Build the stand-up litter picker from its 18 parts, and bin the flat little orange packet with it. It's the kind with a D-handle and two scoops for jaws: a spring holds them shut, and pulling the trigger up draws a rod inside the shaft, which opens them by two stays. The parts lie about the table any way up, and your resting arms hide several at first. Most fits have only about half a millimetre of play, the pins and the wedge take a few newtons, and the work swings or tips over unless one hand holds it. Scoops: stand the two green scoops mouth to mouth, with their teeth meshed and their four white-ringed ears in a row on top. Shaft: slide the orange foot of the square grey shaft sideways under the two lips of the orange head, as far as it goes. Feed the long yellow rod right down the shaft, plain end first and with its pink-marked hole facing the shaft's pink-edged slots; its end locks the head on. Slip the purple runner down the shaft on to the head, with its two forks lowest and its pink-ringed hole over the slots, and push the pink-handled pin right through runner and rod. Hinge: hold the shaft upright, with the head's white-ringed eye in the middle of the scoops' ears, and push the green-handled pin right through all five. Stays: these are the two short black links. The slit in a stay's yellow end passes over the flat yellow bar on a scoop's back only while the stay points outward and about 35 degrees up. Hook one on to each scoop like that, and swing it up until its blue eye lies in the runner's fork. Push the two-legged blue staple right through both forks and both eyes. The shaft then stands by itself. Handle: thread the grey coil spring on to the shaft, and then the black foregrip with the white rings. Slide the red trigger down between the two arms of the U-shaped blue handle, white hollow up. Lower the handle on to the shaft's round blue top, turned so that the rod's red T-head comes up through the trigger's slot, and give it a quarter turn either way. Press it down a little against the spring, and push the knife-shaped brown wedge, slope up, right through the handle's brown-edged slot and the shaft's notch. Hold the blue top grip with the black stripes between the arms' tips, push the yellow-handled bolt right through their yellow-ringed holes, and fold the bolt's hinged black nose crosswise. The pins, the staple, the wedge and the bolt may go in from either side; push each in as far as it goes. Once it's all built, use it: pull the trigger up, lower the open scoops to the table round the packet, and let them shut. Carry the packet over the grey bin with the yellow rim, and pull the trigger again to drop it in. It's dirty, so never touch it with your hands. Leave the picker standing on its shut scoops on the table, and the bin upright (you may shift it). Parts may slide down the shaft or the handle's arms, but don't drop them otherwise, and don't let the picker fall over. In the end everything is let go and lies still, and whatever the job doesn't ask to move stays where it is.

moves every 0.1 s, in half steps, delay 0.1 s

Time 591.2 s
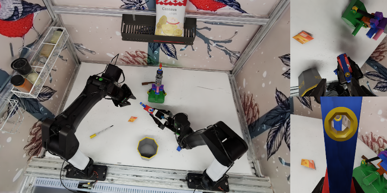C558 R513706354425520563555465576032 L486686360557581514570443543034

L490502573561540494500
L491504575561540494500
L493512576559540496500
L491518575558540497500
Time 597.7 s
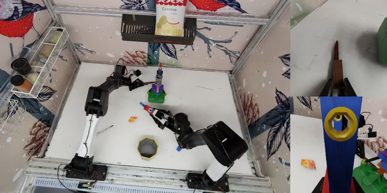C558 R513706354425520563555465576032 L500733422587546517520499402014

L506500506501498501487
L501500501500498503487
hold
hold
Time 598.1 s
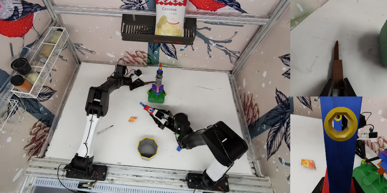C558 R513706354425520563555465576032 L501733422587546518520500402014

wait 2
R501484504500504503490 L492474500
R504470510500510506490 L482446498
R505442520500520508490 L475418491510500502490
R505412528503530514490 L469388485521504502490
R506392535504536518490 L474376478540508501490
R513392540502542520490 L472372482554510498490
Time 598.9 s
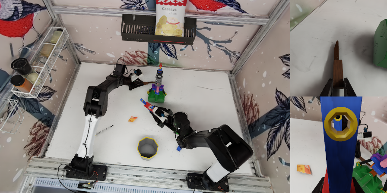C558 R512696357431515571564466569032 L499726419586548518519503402014

R519402540498544518490 L472386482561512497490
R522408540497546517490 L472396485564512497490
R523406539497546517490 L472400485565512498490
R526404539495546518490 L473396484568514499490
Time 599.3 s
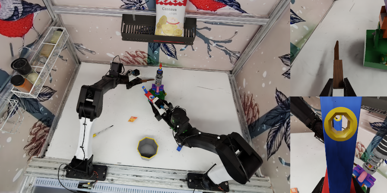C558 R513681362444509583578471556032 L496715414587544524515525404014

R528404537497546520490 L475388485571514499490
R530402535497546520490 L476386484572514497490
R529402533498546518490 L475388480571514499490
R530400532498546518490 L475392477569514497490
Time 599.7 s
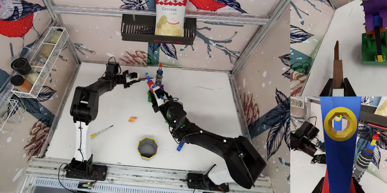C558 R514666368461505592590478539032 L494705411587537531509550414014

R532398530500546520490 L475392474568516499490
R532402530500546520490 L475392471568516499490
R532416542498546518490 L478392468568518499490
R530432554495546515490 L478394466568518499490
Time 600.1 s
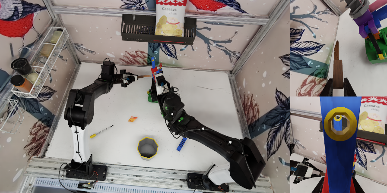C558 R517647373480498598597488519032 L491694408589529536504572430014

R528458570494542514490 L478398466565518498490
R530474577494538511490 L477404464562516498490
R528488567494532508490 L481418468551514498490
R531488570496530510490 L481418466552514500490
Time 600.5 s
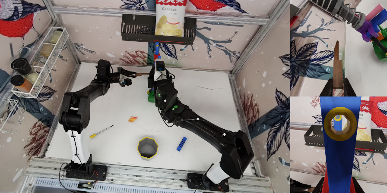C558 R518640384498498600600494502032 L489684405590521537501587450014

R528486567496528510490 L481418466552514500490
R524484554498522510490 L482428467545512498490
R519508532497516506490 L481426466547512500490
R515526513497510503490 L481430466545512501490
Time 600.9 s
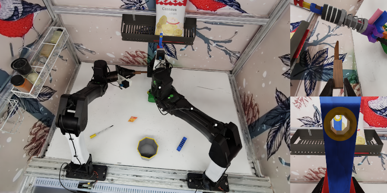C558 R520638393509499600600499491032 L488677402592514537499594467014

R513532507499506501490 L481432466542512501490
R508530506 L482442470534510501490
R508528506 L484448471530508499490
R508520506 L485456473527508499490
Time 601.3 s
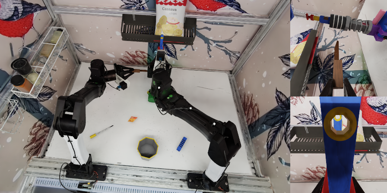C558 R520641393509500600600498491032 L487672400593509535497598481014

R508518506 L485456473525508501490
R508518506 L484456474525508501490
R508518506 L484454474525506501490
R508520506 L484456474525506501490
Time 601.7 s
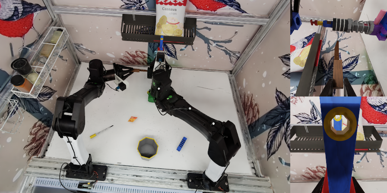C558 R521642393509499600600498491032 L486669399594507534497599489014

R508520506 L484460474523506500490
R508518506 L486466477517506500490
R508516506 L486472480514504500490
R508514506 L488474481511504500490
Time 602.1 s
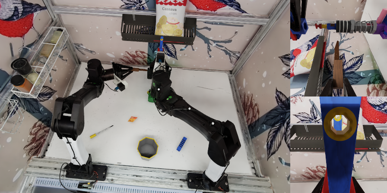C558 R520643393509499600600498491032 L486667398594505533496600495014

R508514506 L488476481510502499490
R507512504 L488476481508502500490
R506508503 L488476481508502500490
R503502500 L490476487507502499490
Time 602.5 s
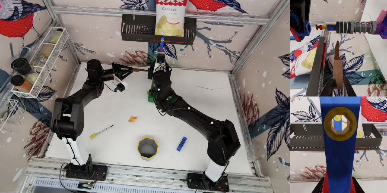C558 R521645393511500599599499489032 L485665396594504533496600497014

L495486491
L499500496
L500508500
L499506501
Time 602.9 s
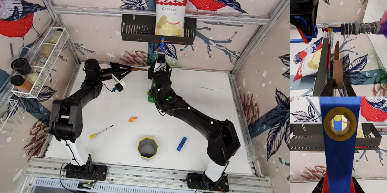C558 R522645393511499599599499489032 L484663395595503532497600500014

hold
hold
hold
hold
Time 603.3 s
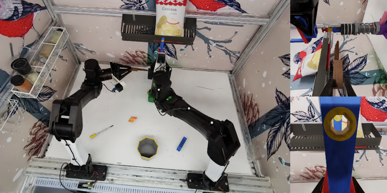C558 R522645393511499599599499489032 L484663395595503532497600500014

hold
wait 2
R503506500497500500490
R504512501496500501490
R504514501
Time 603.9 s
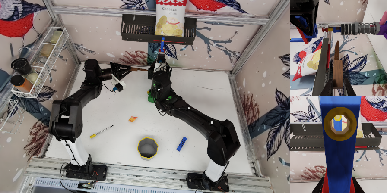C558 R522645394511500599599500489032 L484663395595503532497600500014

R504518501
R503518500
R500516500
R500510500
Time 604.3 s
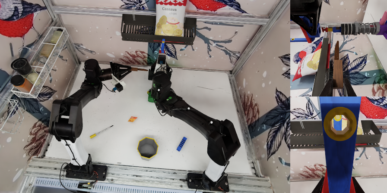C558 R522648394512501599599499488032 L484663395595503532497600500014

hold
hold
hold
hold
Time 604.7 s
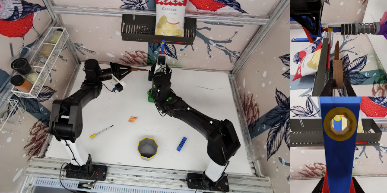C558 R522648394512502599599499488032 L484663395595503532497600500014

R500504500
R503510500499500501490
R503518500
R500524500
R497528500
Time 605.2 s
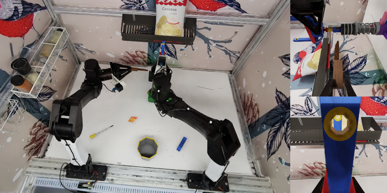C558 R523651394512503599599499488032 L484663395595503532497600500014

R497530500
R497530503
R497528503
R497526503
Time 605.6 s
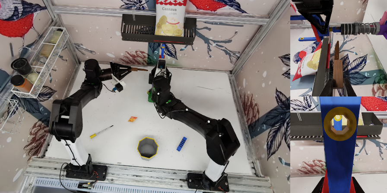C558 R523656393512503599599499488032 L484663395595503532497600499014

R497522503
R497520503
R497520503
R497520503
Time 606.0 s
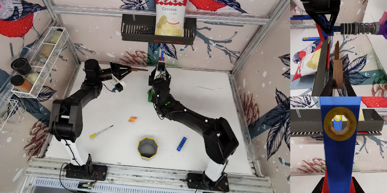C558 R523659393512503599599500488032 L484663395595503532497600499014

R497522503
R497522503
R497520503
R497516503
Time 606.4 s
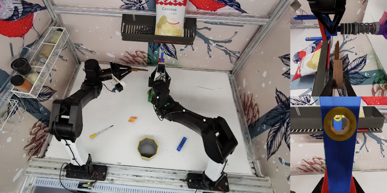C558 R523662393512502599599500488032 L484663395595503532497600499014

R497510503
R499508501
R499506501
R499508501
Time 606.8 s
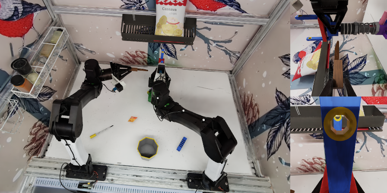C558 R523662393512502599599500488032 L484664395595503532497600499014

R496506501
R497506500
R499506501
hold
hold
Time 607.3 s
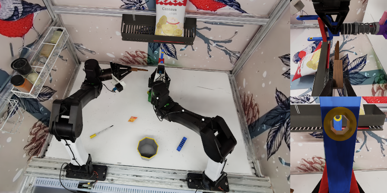C558 R523663394512502599599500488032 L484664395595503532497600499014

hold
R500500500500486500490
R499498499501474501490
R499494499501462501490
R496488496501454499490
R492490494500450497490
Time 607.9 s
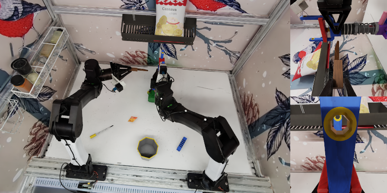C558 R524664395499501600600501501032 L484664395595503532497600499014

R490490493500448497490
R489492491500446497490
R487492490499446496490
R487492490500446494490
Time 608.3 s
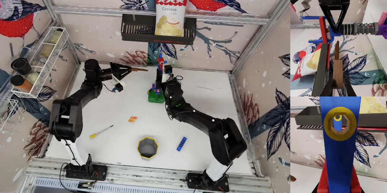C558 R524664395475501597597502525032 L484664395595503532497600499014

R488492487500446494490
R486492486500444494490
R485492481501444496490
R482492481501444496490
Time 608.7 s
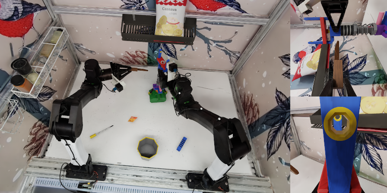C558 R525664396454501589589501546032 L484664395595503532497600499014

R481492480501444496490
R481492483501444496490
R479492487501442496490
R479492490501442496490
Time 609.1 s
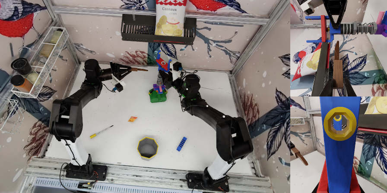C558 R525664395434501575575501566032 L484664395595503532497600499014

R479492487501442496490
R480494485501444496490
R481494483501444496490
R483494483501444496490
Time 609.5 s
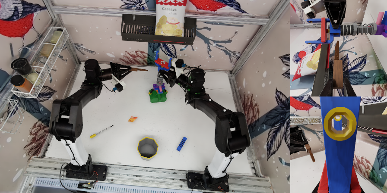C558 R524664396417501556556500583032 L484664395595503532497600499014

R486494483501444496490
R489494483501444496490
R490494481501444496490
R492496483501446496490
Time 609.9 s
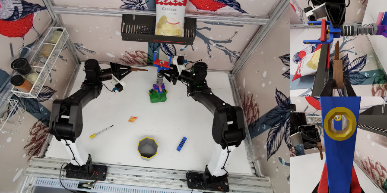C558 R523664396406501534534500594032 L484664395595503532497600499014

R493496481501448496490
R495496483500462497490
R495496483501476499490
R496496484501486499490
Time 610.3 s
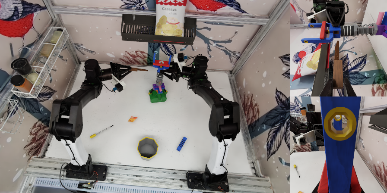C558 R523664395401502515515500599032 L484664395595503532497600499014

R496494490501492499490
R497494494
R497494497
R497494497
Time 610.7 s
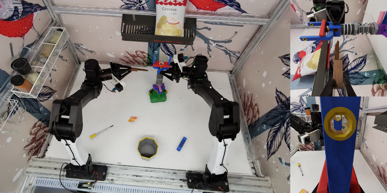C558 R523663394401502512512500599032 L484664395595503532497600499014

R499496499
hold
hold
hold
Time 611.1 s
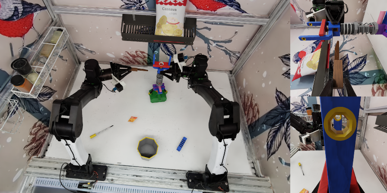C558 R523663394401502512512499599032 L484664395595503532497600499014

hold
R503498503
R506498506
R506498506
R507500504
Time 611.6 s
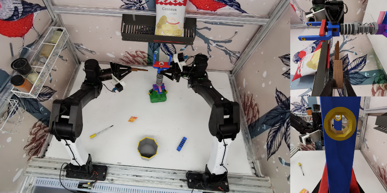C558 R523662394401502511511499599032 L484664395595503532497600499014

R507504504499494499490
R506504503499488499490
R504504501499484499490
R503506497497482500490
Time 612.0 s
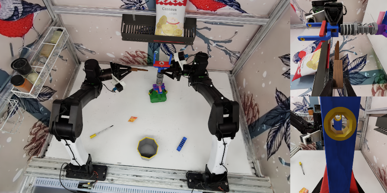C558 R523662395400502507507498600032 L484664395595503532497600499014

R501508496497482500490
R501508496497482500490
R501508496497482500490
R504508496496484501490
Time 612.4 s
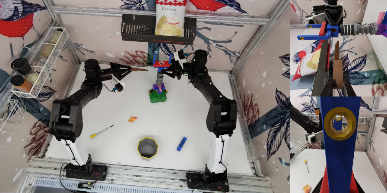C558 R523662395400502498498498600032 L484664395595503532497600499014

R504508496496490499490
R504508496496494499490
R503506497
R503506500
